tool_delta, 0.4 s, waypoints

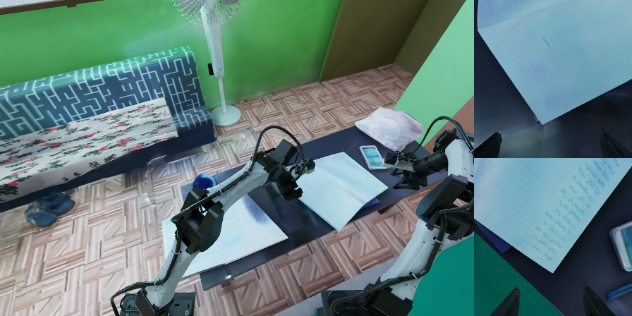R 575 713 440, -30 94 15, 37 -3 93, 56. L 189 712 424, 56 82 15, 28 -2 -96, 88. Camera 802, -2 79 62, 100 3 0

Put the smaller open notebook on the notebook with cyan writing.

R493495532504500501499 L488503534502497499499
